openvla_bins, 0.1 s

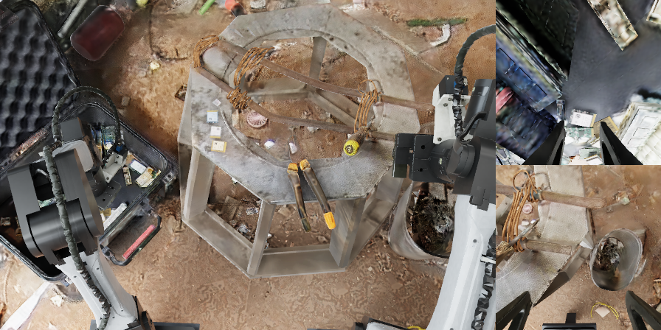R 276 -15 753, 2 -9 100, 100 6 -1, 93. L -339 79 1111, -14 41 90, 88 46 -8, 35. Camera 1096, 0 -39 -92

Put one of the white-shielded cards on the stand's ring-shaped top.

128 128 128 128 128 128 255 128 128 129 128 128 128 98
